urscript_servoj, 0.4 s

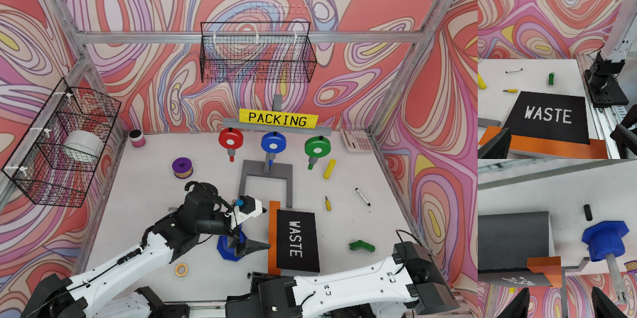R joints 95 97 74 -74 34 -74, 70 -19 140, 56 -4 -83, 14 99 4, 57. L joints -41 65 38 3 47 15, 168 -4 239, 0 -96 -27, -100 -1 4, 95. Camera -114 67 872, 63 -1 -78, -2 -100 0
servoj([1.6568, 1.6945, 1.2972, -1.2874, 0.5941, -1.2968]) # right
rq_move(104) # right
servoj([-0.7198, 1.1314, 0.6711, 0.0556, 0.8162, 0.2574]) # left
rq_move(3) # left

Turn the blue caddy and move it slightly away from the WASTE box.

servoj([1.6696, 1.6933, 1.3005, -1.3249, 0.5856, -1.2922]) # right
rq_move(103) # right
rq_move(0) # left
